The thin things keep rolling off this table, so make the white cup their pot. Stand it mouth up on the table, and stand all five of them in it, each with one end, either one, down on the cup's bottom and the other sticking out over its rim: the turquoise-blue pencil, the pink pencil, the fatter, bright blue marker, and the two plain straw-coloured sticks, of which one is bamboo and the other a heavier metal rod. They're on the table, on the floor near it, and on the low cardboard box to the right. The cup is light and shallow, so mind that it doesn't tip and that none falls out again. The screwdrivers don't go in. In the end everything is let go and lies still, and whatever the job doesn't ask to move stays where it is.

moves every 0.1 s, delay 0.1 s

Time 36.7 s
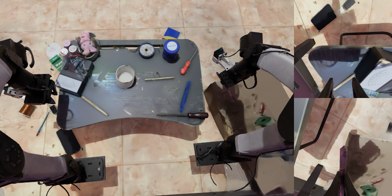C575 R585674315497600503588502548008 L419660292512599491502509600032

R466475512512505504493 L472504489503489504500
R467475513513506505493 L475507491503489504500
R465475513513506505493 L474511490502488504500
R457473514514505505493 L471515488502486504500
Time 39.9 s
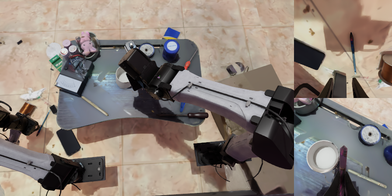C575 R495652319477581554589495545008 L374718273504600499412504547032

R470464513512505510493 L487514495500492503500
R473464513511505510493 L490511494500493503500
R476464513511505510493 L492509495500494502500
R479465512510504510493 L493508495500495502500
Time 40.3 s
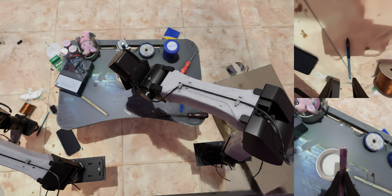C575 R489650320477579557590495544008 L370722272502600499409502541032

R479466512510504510493 L493508495500495502500
R479466511510504510493 L494508495499495502500
R477465511510504510493 L494507494499495501500
R480466511510504510493 L496506495499496501500
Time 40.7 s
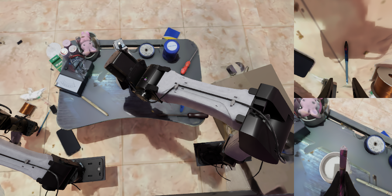C575 R487650320477577559590494543008 L369724272501600500407501537032

R483466511509504510493 L497503495
R486467511508504510493 L499502495
R487468510508503510493 L499501495
R487468510508503510493 L499501495
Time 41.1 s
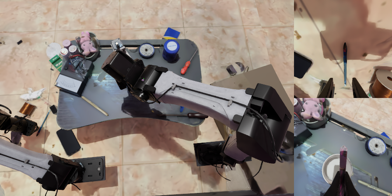C575 R485649321476576560590494543008 L368725272501600500406501535032

R487469510508503510493 L499501496
R489471508507503509493 L500501496
R492477505505502507493 L501501497
R496485502503501504493 L502501497
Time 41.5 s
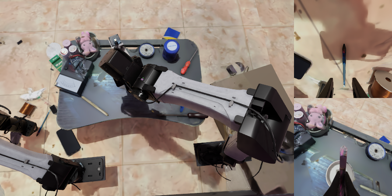C575 R483645323473572564591497541008 L367725271500600499406500534032

R500490501 L503501498
R501492500 L502501499
R501493500
R500496500
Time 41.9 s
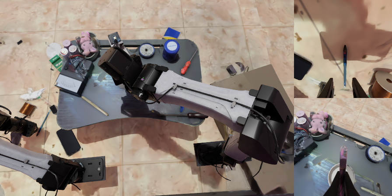C575 R482642323472570566592499540008 L368725271500600499406501534032

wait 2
R501503499
R501503499
R501503499
R501503499
R501502499
R501502499
R501503499
R501502499
R497504509
R493505519
R488507528
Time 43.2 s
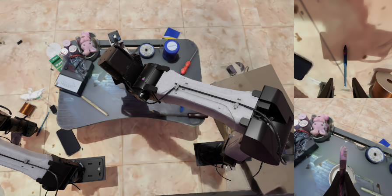C575 R481640324471569566592500540008 L368726270500600499406501534032

R487514533
R493531520498500497493
R496540506497499497493
R497543497498498498493
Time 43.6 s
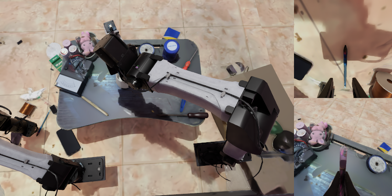C575 R478641332472568567592500539008 L368726270500600499406501534032

R497538496
R496536495
R495531495
R496529494
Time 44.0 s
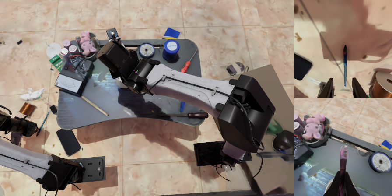C575 R479648331472569567592499539008 L368726270500600499406501534032

R497529494
R498527495
R498526495
R499525494
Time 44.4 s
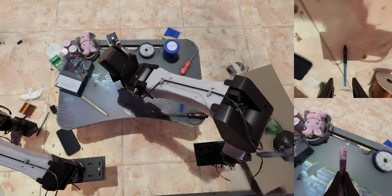C575 R478651330471568567592500540008 L368726271500600499406501534032

R500525493
R501526493
R501523495
R502521497
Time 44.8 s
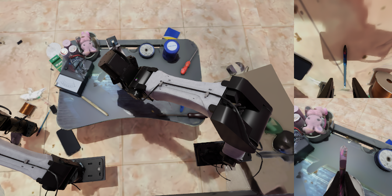C575 R478654328470568567591500541008 L368726271500600499406501534032

R502519498
R502519498498501498493
R502519498498501498493
R502518498498501498493
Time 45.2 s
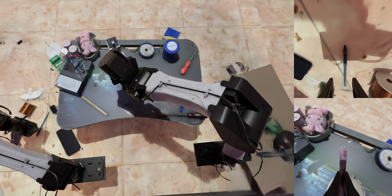C575 R478654328470568567591500541008 L368726271500600499406501534032

R502517498498501497493
R502510498
R501503499
R501503499
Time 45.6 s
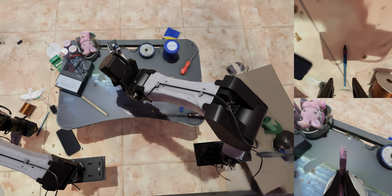C575 R478658328472570566592499540008 L368726271500600499406501534032

R501503499
R500503499
R500503499
R500503499
R500502499
R500502499
R500502499
R500502499
R500502499499499500517
R500502499499499500517
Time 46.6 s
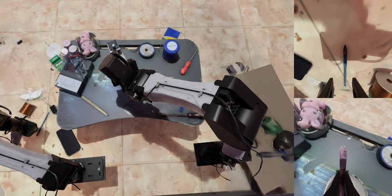C575 R478658328472569566592499540009 L368726271500600499406501534032

R500501499500499500513
R500495500
R500492501
R500492501
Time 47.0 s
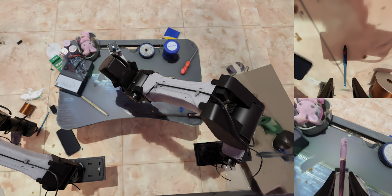C575 R478661327473571565592498540023 L368726271500600499406501534032

R499491501
R498490502
R498489502502500503500
R498490502
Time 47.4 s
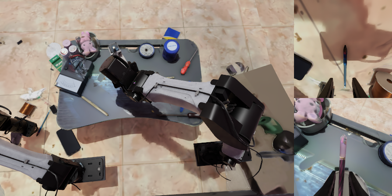C575 R479661327473571565592498540023 L368726271500600499406501534032

R498491502
R499494501
hold
hold
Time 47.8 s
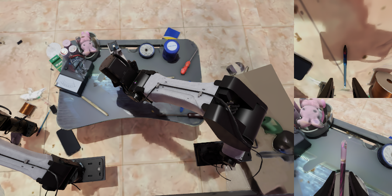C575 R478659327472570566592499540023 L368726271500600499406501534032

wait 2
R504491494499499499509
R508481488499497498509
R513479485498493496505
R516482484497490494500
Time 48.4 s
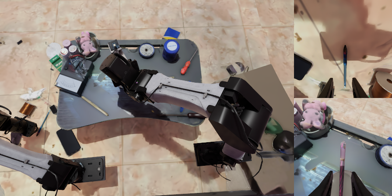C575 R479656327471569566591500540031 L368726271500600499406501534032

R519498486495484491500
R522511490493481487500
R525518493492478486500
R525518495492476486500
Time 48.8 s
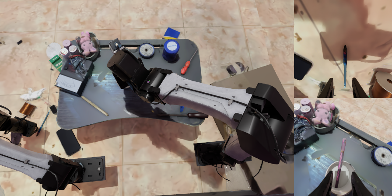C575 R483650322464572560584497554031 L368726271500600499406501534032

R524516493492474487500
R521514491492473487500
R521514490492472487500
R522515488491472487500
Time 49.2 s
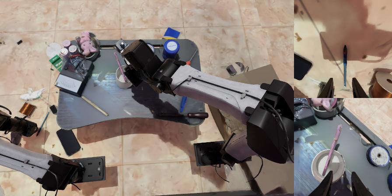C575 R491653323461579547570492571031 L368726271500600499406501534032

R522514488491472487500
R522512488491472488500
R520508489491471489500
R519507491492472490500
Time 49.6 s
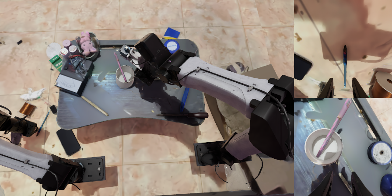C575 R498657321462587532549490587031 L368726271500600499406501534032

R520509491491472489500
R521514489490472488500
R516516488490479490500
R516518487489480491500
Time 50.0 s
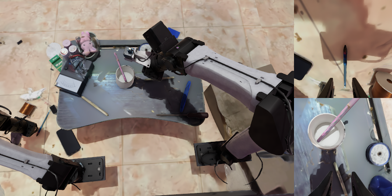C575 R504656321463590520526489596031 L368726271500600499406501534032

R516517487489482491500
R515515490490483492500
R512513491491488493500
R511513490491489494500
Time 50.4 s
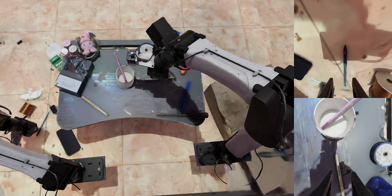C575 R507657320466593512511491599031 L368726271500600499406501534032

R511512490491489494500
R512512492491489494500
R513513492490489494500
R512513491490490494500
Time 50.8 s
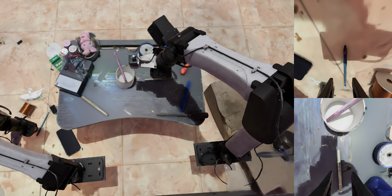C575 R510658320470595507498493600031 L368726271500600499406501534032

R509512491491493495500
R507510490491495496500
R505509492492498497500
R504509493492499498500
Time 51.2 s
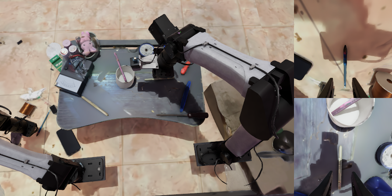C575 R512659319472596503491494599031 L368726271500600499406501534032

R504509493492500498500
R504509493492500498500
R503508494493500498500
R502505495495500499500
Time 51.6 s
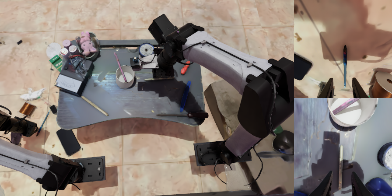C575 R513661319473596500491498600031 L368726271500600499406501534032

R501501497
hold
hold
hold
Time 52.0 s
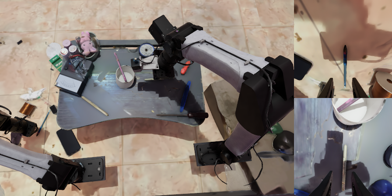C575 R513661317474596496491502600031 L368726271500600499406501534032

hold
R500512502
R501522504
R502527503
R503530501
R502527501
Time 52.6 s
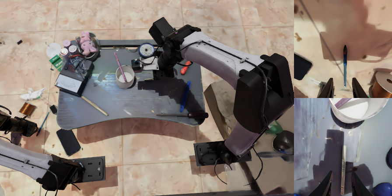C575 R514666318474597495491502600031 L368726271500600499406501534032

R500522502
R500519502
R501517501
R501516499
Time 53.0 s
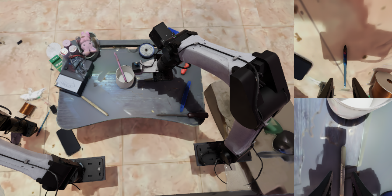C575 R514671319474597496491502600031 L368726271500600499406501534032

R501516498
R501517498
R501517498
R502514497
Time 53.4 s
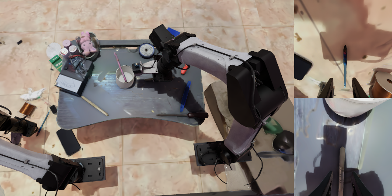C575 R513674319474596496491501600031 L368726271500600499406501534032

R502510497
R502508497
R502507497
R502507497
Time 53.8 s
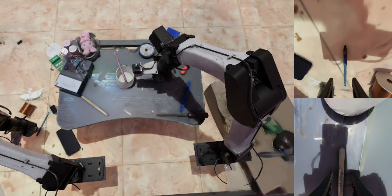C575 R513675319474596496491501600031 L368726271500600499406501534032

R502507496
R502506497
R501504498
R501504499
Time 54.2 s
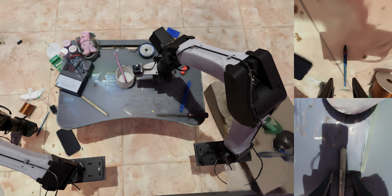C575 R514676319474596496491502600031 L368726271500600499406501534032

R501503499
R501503499
R501503499
R501503499
R501503499
R501503499
R501503499
R501503499
R501503499500500499469
R501503499500500499469
R502502496499500499488
R503502496499500498494
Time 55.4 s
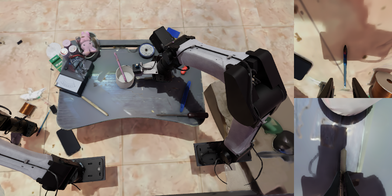C575 R513676320472596498491500600007 L368726271500600499406501534032

R503502495498500498494
R504502496498500498494
R504502496
R503502497
R503502497
R503502497
R503502497
R503502497
R503502497
R503502497
R503502497
R503502497
R503502497
R501492497500502500494
R499482497501504501494
R495474497502508504494
R490467498504512507494
R480462503509517513494
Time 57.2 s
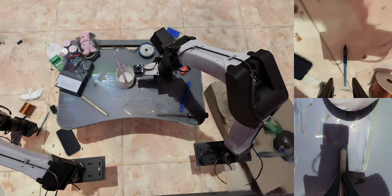C575 R515676317475597495495503600007 L368726271500600499406501534032

R469457511515520518494
R462453518519523521494
R457451525521525524494
R455450528522526525494
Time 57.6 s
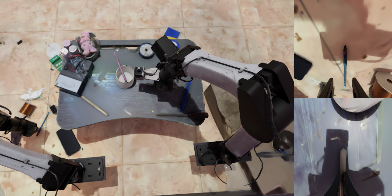C575 R514673311471596501512502599007 L368726271500600499406501534032

R456449529522527526494
R455446529523527527494
R455443530523527528494
R461446530521520525494
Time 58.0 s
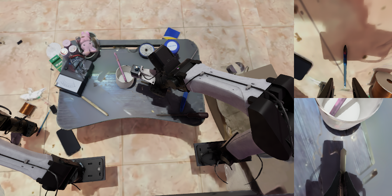C575 R508670310465592519534494594007 L368726271500600499406501534032

R461443530521520526494
R461441529521522527494
R458438525522524528494
R462440524520519526494
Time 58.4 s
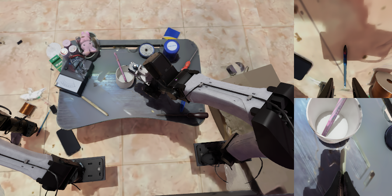C575 R503667312462586534551489585007 L368726271500600499406501534032

R463437525520520527494
R464435525521523528494
R466438523519518526494
R465436521520519528494
